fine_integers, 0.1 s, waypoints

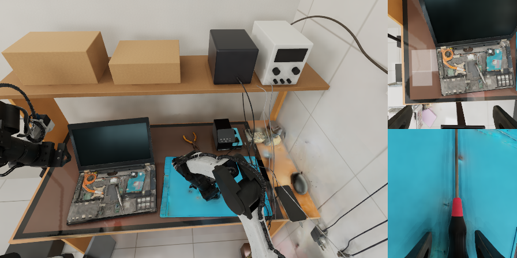R 306 -172 22, 5 -54 -84, -92 -35 17, 51. L 271 360 318, 47 1 -88, 1 -100 0, 94. Camera -102 -63 822, 70 -2 -71, -2 -100 2
30577,-17234,2225,22165,-14518,4816,5100,27120,35953,31833,-30409,-131,-7671,9400

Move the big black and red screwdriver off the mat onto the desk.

30309,-17582,1570,22021,-14276,4623,5016,27115,35949,31843,-30409,-125,-7674,9400
